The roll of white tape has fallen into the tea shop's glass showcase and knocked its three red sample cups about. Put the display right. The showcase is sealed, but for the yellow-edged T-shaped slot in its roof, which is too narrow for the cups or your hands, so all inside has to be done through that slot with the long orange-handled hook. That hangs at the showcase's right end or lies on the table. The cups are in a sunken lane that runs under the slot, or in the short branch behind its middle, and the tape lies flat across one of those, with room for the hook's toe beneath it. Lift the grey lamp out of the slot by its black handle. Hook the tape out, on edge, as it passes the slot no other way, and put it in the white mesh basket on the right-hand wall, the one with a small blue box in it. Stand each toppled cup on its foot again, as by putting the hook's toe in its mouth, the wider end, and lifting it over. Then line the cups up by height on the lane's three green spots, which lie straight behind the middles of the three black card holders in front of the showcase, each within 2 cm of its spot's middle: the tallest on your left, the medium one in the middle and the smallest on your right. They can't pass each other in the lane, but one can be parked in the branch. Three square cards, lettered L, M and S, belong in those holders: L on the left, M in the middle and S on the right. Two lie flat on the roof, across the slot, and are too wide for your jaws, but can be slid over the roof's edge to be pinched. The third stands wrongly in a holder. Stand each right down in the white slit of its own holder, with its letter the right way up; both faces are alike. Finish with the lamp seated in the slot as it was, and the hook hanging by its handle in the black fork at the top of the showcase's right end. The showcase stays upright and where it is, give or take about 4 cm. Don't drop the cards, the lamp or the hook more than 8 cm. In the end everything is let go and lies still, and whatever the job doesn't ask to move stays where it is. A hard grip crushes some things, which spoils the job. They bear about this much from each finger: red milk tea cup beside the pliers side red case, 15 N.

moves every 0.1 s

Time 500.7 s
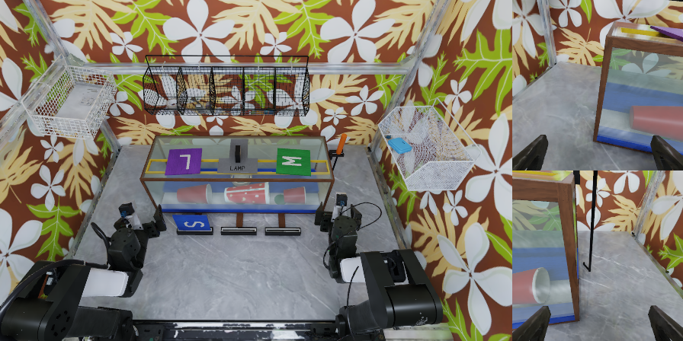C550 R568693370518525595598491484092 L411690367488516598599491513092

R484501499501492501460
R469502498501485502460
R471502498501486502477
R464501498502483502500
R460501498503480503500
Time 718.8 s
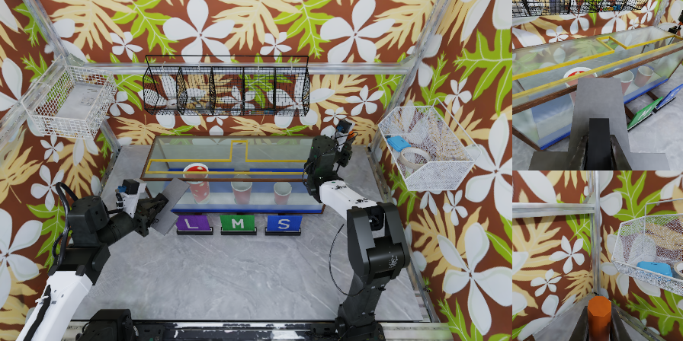C550 R577648406571499570570502429017 L438660355554534577583493445016

R483507502498496500490 L508467525504480502490
R484508502498496500490 L504468529505478502490
R484510502497496500490 L505469532504477502490
R485511502497496500490 L515466535504478502490
R485511503497496499490 L509466530506481500490
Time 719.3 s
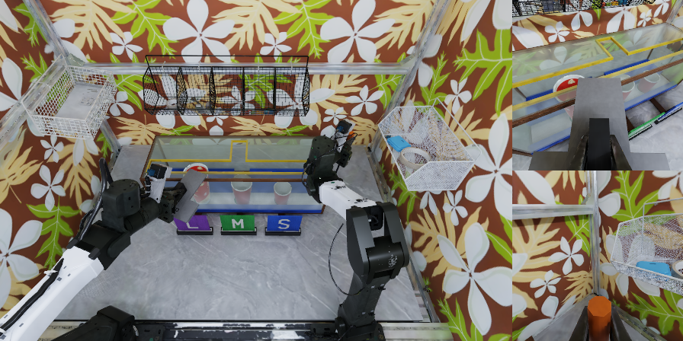C550 R577648406572498569569503428017 L451656361544542579588495454016

R484511503496495499490 L507467531507480499490
R484511503496495499490 L508469533506479499490
R485511503496496499490 L517469538506479500490
R493508502496497500490 L513470531507483499490
R501505502 L509472532507482498490
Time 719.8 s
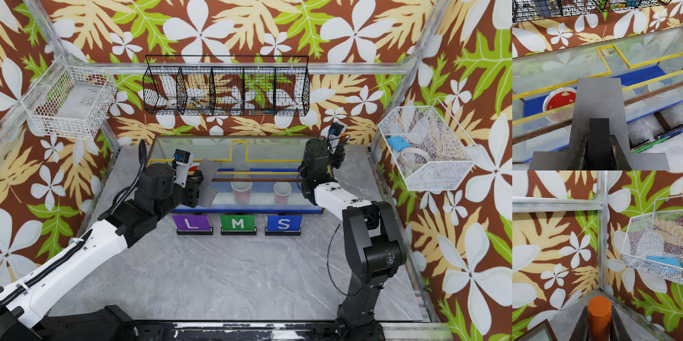C550 R572651407568500573573501432017 L461654370533547582593497464016

R503502501 L510473534506482498490
R502500500 L518472540506482498490
R502499500 L514475532506485498490
R502498499 L512478531506484499490
R502498499 L511479533506483499490
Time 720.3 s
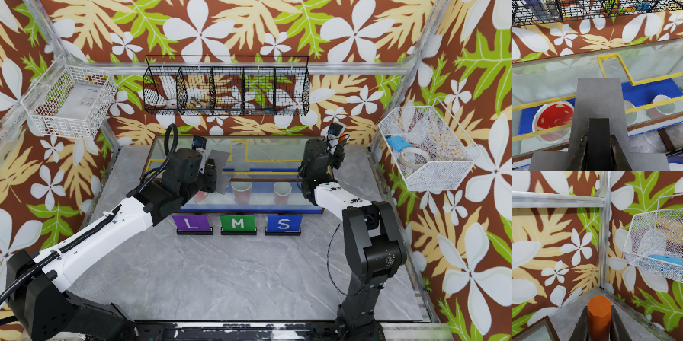C550 R571652407568501574574500432017 L469653381523550583597498474016

R502498499 L518479540506483499490
R502498499 L513482532506486499490
R502498499 L511485531505486499490
R502498499 L511486533505485500490
R501498499 L517485540506485499490
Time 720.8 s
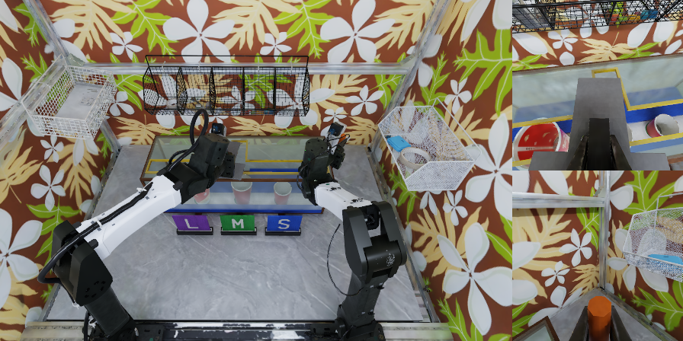C550 R572652407568501574574501432017 L479653392515553584599499483016

R501499499 L511488532506487499490
R501499500 L507494527505487500490
L504494525505487501490
L507491527506487500490
L506493524506488500490
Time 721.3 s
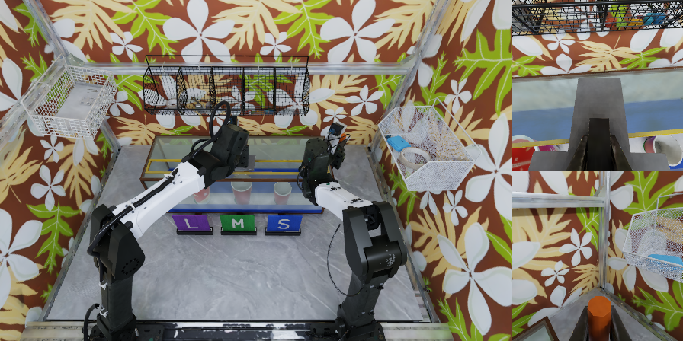C550 R572652407568501574574501432017 L486657402509555583599499490016

L500497516506490500490
L496497511507491500490
L494495509508492500490
L494496509508492500490
L495496510509492499490
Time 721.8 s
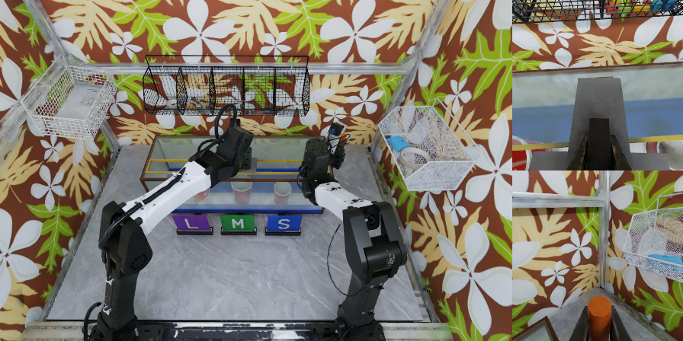C550 R572652407568501574574501432017 L487661403507557582600501491016

L496494511509492499490
L496495510509493499490
L496496509508493499490
L496495508508493500490
L495494507506493500490
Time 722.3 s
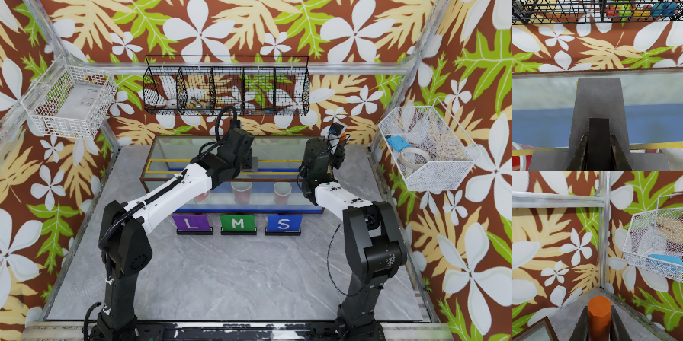C550 R572652407568501574574500432017 L488662404507554584600499493016

L494494506506494501490
L494494506506494501490
L494494506506494501490
L494494505505494501490
L495494505505495501490
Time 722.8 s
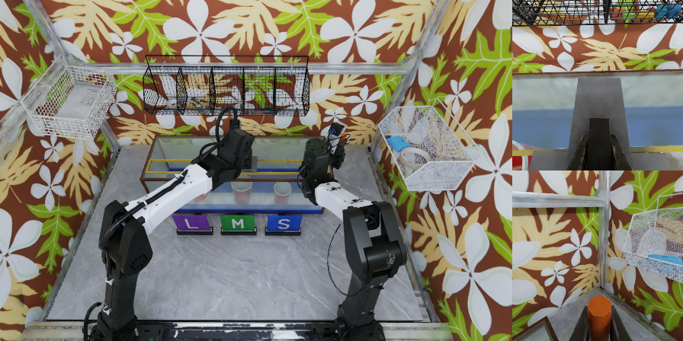C550 R572652407568501573573500432017 L487662405504553585600500495016

L497494504504496500490
L499496503503498499490
L501498502
hold
hold
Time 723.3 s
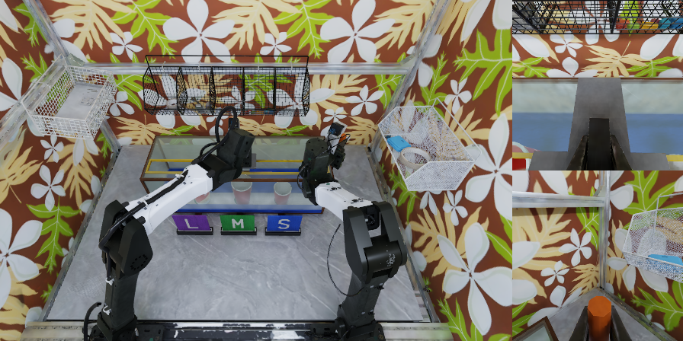C550 R572652407568501573573500432017 L486660406502550587600500498016

hold
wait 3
R500499500501501500527 L501502500
R500499500501501500527 L502503500
R500499500501500500523 L503505500
L503507500
